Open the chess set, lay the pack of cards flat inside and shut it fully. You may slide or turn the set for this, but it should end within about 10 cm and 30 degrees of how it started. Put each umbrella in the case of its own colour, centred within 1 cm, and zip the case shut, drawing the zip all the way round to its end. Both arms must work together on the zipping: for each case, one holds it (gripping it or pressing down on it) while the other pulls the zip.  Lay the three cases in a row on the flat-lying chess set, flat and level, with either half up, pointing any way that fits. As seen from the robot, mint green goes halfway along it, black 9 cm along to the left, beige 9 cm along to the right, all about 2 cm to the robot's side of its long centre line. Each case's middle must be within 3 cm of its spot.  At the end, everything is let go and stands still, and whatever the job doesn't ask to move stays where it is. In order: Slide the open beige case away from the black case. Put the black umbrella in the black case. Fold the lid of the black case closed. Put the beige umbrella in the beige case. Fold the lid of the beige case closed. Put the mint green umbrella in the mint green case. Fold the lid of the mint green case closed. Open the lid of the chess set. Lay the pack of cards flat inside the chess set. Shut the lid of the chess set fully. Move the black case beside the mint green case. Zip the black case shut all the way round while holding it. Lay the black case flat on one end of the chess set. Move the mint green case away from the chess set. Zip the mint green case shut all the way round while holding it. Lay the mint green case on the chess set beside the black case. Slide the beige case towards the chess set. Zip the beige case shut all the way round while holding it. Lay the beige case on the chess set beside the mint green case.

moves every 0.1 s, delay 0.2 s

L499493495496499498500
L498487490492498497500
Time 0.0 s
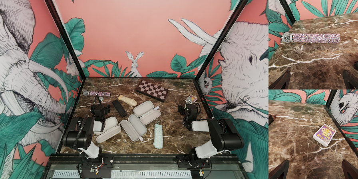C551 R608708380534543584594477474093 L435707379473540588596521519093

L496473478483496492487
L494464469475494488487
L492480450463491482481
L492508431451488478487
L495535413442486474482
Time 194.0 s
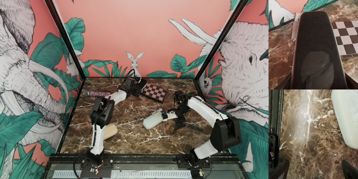C551 R565700333478595476478519596092 L509702414541565564584499446077

L507469509510501494490
L506471508510501494490
L505471509510501495490
L505471509510501495490
L505472508509501495490
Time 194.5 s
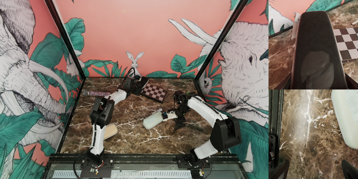C551 R565700333478595476478519596092 L511699415544562565584498445077

L504472508510500495490
L505482510509500496490
L505493512508500497490
L506506513507500498490
L506521514505500499490
L506527513504500499490
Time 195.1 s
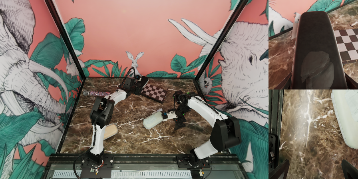C551 R565700333478595476478519596092 L511698416544561566584498445077

L504528510504500499490
L503521509505500499490
L503515509507500498490
L503517508507500498490
L502522506505500498490
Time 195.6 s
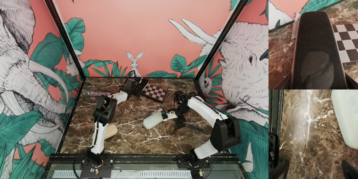C551 R565700333478595476478519596092 L512708418544562565584498445076

L501526504504500499490
L501525503504500499490
L501517503504500499490
L501509504505500499490
L501507503504500499490
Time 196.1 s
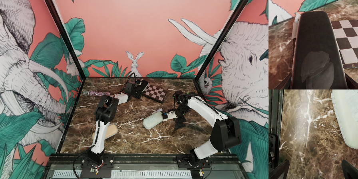C551 R565700333478595476478519596092 L512715419544561566584498445076

L501507503504500499490
L500507502504500499517
L500508502504500499517
L500508502503500499516
L498515498
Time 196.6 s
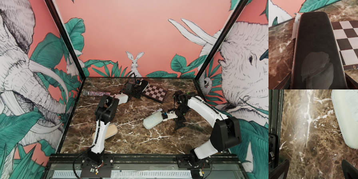C551 R565700333478595476478519596092 L513713420545557568584499445091

L497520495497501502500
L497521494497501502500
L499522493497501502500
L500522491497500502500
L499514488496500503500
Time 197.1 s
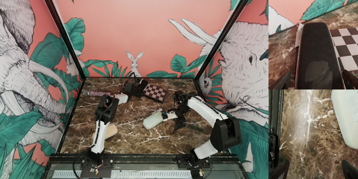C551 R565700333478595476478519596092 L513711421546555570584499445092

L496507486496500503500
L491498482496500503500
L487487479496500503500
L482476472496500503500
L478472466495500503500
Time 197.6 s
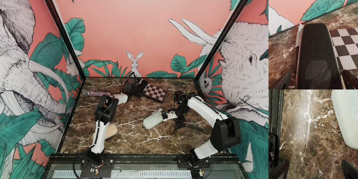C551 R565700333478595476478519596092 L512708419546555570584499445092

L476479462493500504500
L475488463492500505500
L481503470492501505500
L486516475491501505500
L491525481491502505500
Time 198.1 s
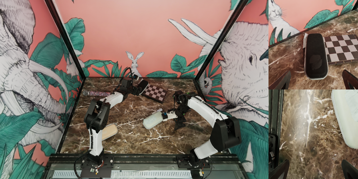C551 R565700333478595476478519596092 L505688411546553572584499446092

L494527484492502505500
L495524487494502505500
L496521488495501504500
L496521489495501504500
L496521489495501504500
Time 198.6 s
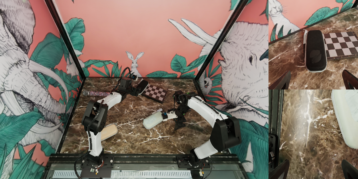C551 R565700333478595476478519596092 L504689409545556570584499446092

L496520489495501504500
L496520489495501504500
L496520489495501504500
L496519489496501504500
L496519490496501504500
L497516491496501503500
L498511493498501503500
L498511494498501502500
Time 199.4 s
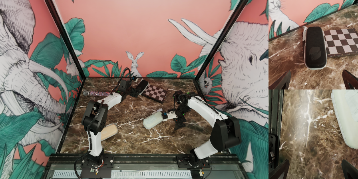C551 R565700333478595476478519596092 L504692408545558568584498446092

L498511494498501502500
L498511494498501502500
L498511494498501502500
L498511494498501502500
L498508495
L499503497
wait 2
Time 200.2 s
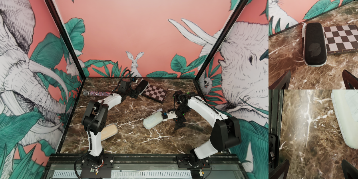C551 R565700333478595476478519596092 L503695406544560567584499446092

hold
R505496503502507500500 L505500491499502501500
R509492506504515500500 L511500482497504502500
R517484512507529501500 L522501463494508504500
R523479518510539501500 L533503447492511505500
R526479523512546503500 L541508431490515508500
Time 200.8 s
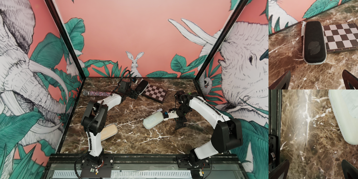C551 R568698334476595482489516598092 L504694403545561565583499444092

R526480525513549504500 L541512425489515510500
R526484526512550506500 L537515423488515512500
R526485528513551508500 L533516423488514513500
R527488530514551510500 L527524425489513514500
R528488531516550512500 L523531427490512515500
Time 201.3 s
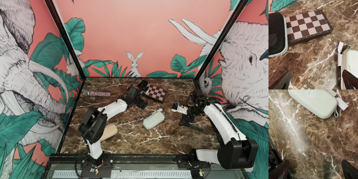C551 R580690341472595514548502588092 L524694374553571546567498426092

R527489532517547513500 L516536439492509514500
R526489532517544513500 L511536451493506512500
R519490529515533510500 L504528471495502509500
R514490527512523507500 L500521484497499507500
R508491523510514504500 L498515494498498505500
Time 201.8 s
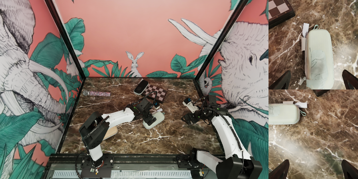C551 R590688346477588542588501547092 L534703349551581530552499414092

R506492519508508502500 L497515497498497504500
R505494515507505500500 L497513498498497504500
R505493514506503500500 L498513498498497504500
R505494513506502499500 L498511499498497503500
R504494513506502499500 L499511499498498503500
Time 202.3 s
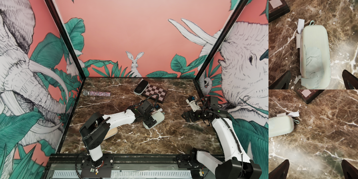C551 R591687349478586547593503538093 L534704348549582530552500414092

R504494513506501499500 L499511499498498503500
R504494513506501499500 L498511499498498503500
R504494513506501499500 L498511499498498503500
R503494513506501499500 L498511499498498504500
R503494513506501499500 L498511499498498504500
R503495511505501499500 L498511499498497503500
R503496510504501499500 L498511499498497503500
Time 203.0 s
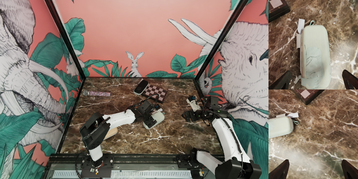C551 R592687350479585548593502537093 L534704348549582530552500414092

R503496509504501499500 L498511499498497503500
R502496509504501499500 L498511499498498503500
R503496509504501499500 L498511499498498504500
R503496509504501499500 L499511499499498503500
R503496509504501499500 L499511499498498503500
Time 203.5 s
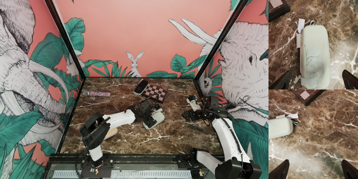C551 R592687350479585548593502537093 L534704348549582530552499415092

R502496509504501499500 L499511499498498503500
R503496509504501499500 L499511499498499503500
R502497508503501499500 L499511499498499503500
R502498506 L499511499498499503500
R502498506 L499511499499499503500
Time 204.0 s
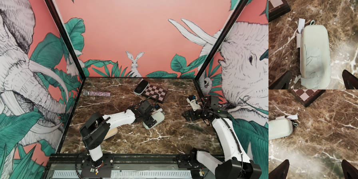C551 R592686351479584550593502537093 L534704348549582530553499415092

R502498506 L499511499499499503500
R502498506 L499511499499499503500
R502498506 L502521501498499503500
R502498506 L506531503498499504500
R502498506 L509539504498499503500
R502498506 L509538505
R503499505 L508528505
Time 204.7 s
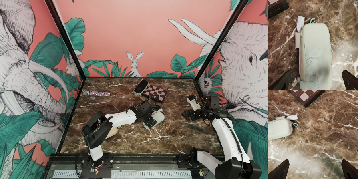C551 R592686351479584550593502536093 L535711349547584528553499415092

R502499504 L508521506
R502500502 L507517505
L506518504
L504517503
L503516502
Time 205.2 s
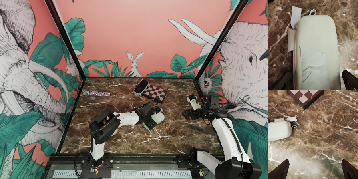C551 R592686352480583552593501536093 L537719350547584528553499415092

L503515502
L502516501
L502517501
L501515500
L501512500
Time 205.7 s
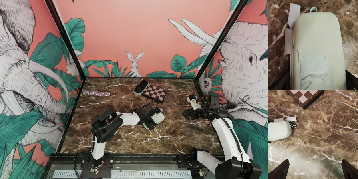C551 R593686352480583551593500536093 L538722351547583529553499415092

L501509500
L501508500499499502460
L500509499499499502460
L499509500499499502460
L499509500499499502460
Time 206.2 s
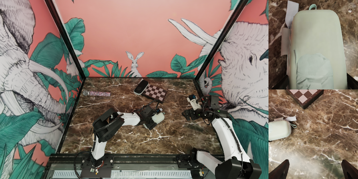C551 R593686352480583551593500536093 L538723351548583529553500415082

L499509500499499502460
L500509500
L500509500
L500509500
L500509500
L500508500
L499508500
L499508500
L499508499
L499499500
L499490500
L495472498499501502490
L492454495499503501490
L472457483500518501490
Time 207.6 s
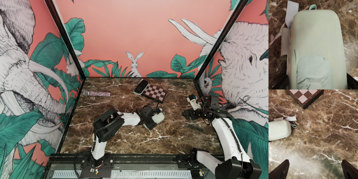C551 R593686352480583551593500536093 L538723351546584528553500415082

L455461474501533500490
L452477470502542495490
L452496467502545493490
L473508471502536492490
L490510477502526491490
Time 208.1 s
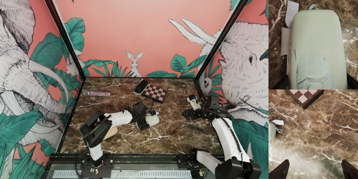C551 R593686352480583551593500536093 L520718343546588512528498404082

L506502488504517490490
L508506490502512492490
L506503493501508494490
L505501493499506495490
L503501493498505497490
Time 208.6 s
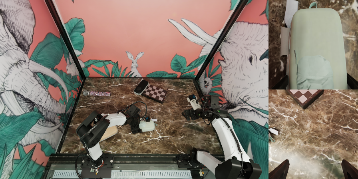C551 R593686352480583551593500536093 L516723339552585506510501400082

L503501493498504497490
L503501493498504497490
L502501493498504497490
L502501493498504497490
L502501493498504497490
L502501493498504497490
L502501493498504497490
R489502500500492502500 L502501493498503497514
R479504499501485503500 L502501493498503498512
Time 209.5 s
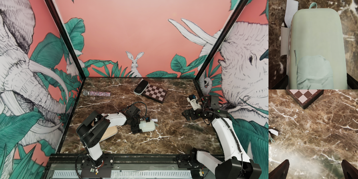C551 R593686352480583551593500536093 L517723339553585505509501400082

R459508497502470506500 L502501494498503498511
R441510494503457509500 L502500496498502498500
R429517490504449513500 L498492496498502499500
R424519486506446516500 L495484495
R422521482508445519500 L488466495
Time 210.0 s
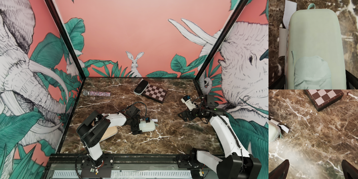C551 R576690351455581539572507569093 L517723338555584504507500400092

R421520480511445522500 L484448495
R422522477513448525500 L478443504501509503488
R424524475514450528500 L474449511504517508488
R436521477513458527500 L467474515504529517471
R447516481513465526500 L461496514503538524478
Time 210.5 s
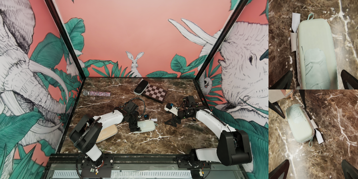C551 R550702343425566506518512598093 L513708342554584505503505400081

R464506487511476521500 L459516511500542526473
R476499490508484516500 L457522507498543524483
R487495491504490511500 L463514500497535518486
R493495491501494508500 L471506496497526513495
R496496491499496505500 L481498492497517508500
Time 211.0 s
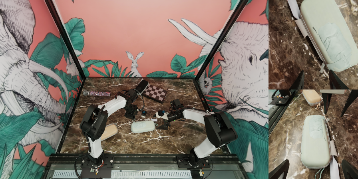C551 R537707340415551488487500599093 L503712352532594491460505409042

R497497491498497504500 L487496492497510505500
R497498490497497503500 L490495493497505504500
R497498490496497503500 L491496494497503503500
R497498490496497503500 L492496495497502503500
R498498490496497503500 L493496495497501503500
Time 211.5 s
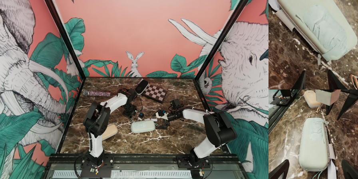C551 R536707340414550489485498599093 L500712351525596487447503415040

R498498490496497503500 L493496496497500503500
R498498490495498503500 L493495496497500502500
R497498490495498503500 L494495496497500502500
R498499490495498503500 L494495496497500502500
R498499490495498503500 L494495496497500502500
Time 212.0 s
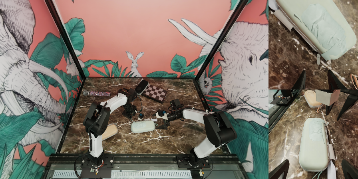C551 R536707340414550489485497599093 L500712351525596487447503415040

R498499490495498503500 L494495496497500502500
R498499490495498503500 L494495495497500502500
R498499490495498503500 L494497496497500502500
R498499490495498503500 L495498496
R498500490495498502500 L497499497
R499501492496499501500 L497499497
R500501494497499500500 L498499498
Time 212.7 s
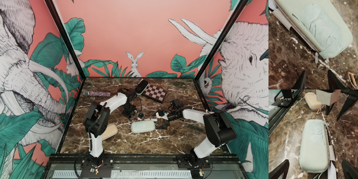C551 R536706339413547487484497599093 L499711351524596486447501415040

R500501495 L498499498
R500501496 L498499498
R500501496 L498499498
R501501496 L498499498
R501501496 L498499498
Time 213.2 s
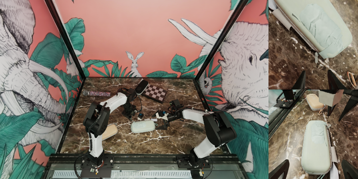C551 R535706339413547486483498599093 L499711350524596485447500415040

R501501497 L498500499
R501501497
R501501497
R501501497
R495510499498496500500
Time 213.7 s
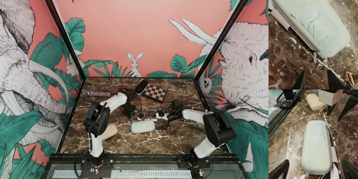C551 R535706338413547486483499599093 L499711350524596484447499415040

R490519501498493500500
R486526503499491500500
R485523505502492501500
R489513506504495502500
R491510507505497502500
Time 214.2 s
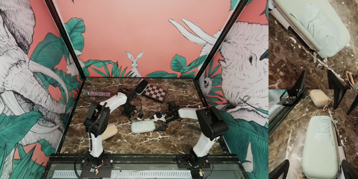C551 R533715337415547476476506597093 L499711350523596484447499415040

R492509506505499502500
R493511506504499501500
R494509504503500501500
R496509503
R497508502
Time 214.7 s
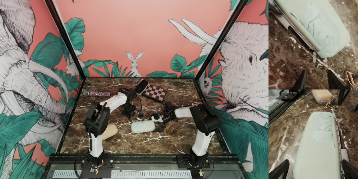C551 R530720338415547476473501596093 L499711350523596484447499415040

R497509502
R497510501
R497508500
R498506500
R499504500
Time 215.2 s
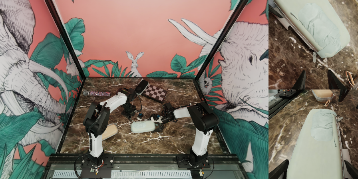C551 R529722338414546476473499596093 L499711350523596484447499415040

R500503500498501499460
R500503500498501499460
R500503499498501499460
R500503499498501498460
R500503499498501498460
